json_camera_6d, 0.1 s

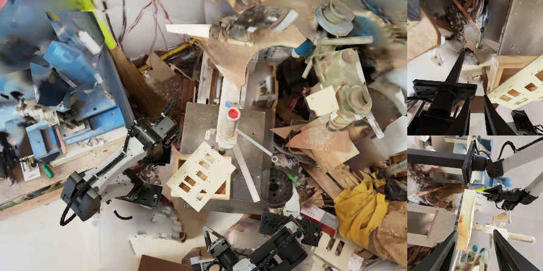R 11 321 1322, -60 -75 30, -14 -26 -95, 58. L -154 88 1351, 5 35 94, 100 5 -7, 22. Camera 1419, -1 -27 -96
{"right": {"position": [0.011, 0.321, 1.322], "rotation": [-0.789, 0.612, -0.052, -0.143, -0.265, -0.954], "gripper": 0.058}, "left": {"position": [-0.154, 0.088, 1.351], "rotation": [0.066, -0.935, 0.348, 0.997, 0.046, -0.066], "gripper": 0.022}}

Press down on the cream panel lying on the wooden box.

{"done": true}
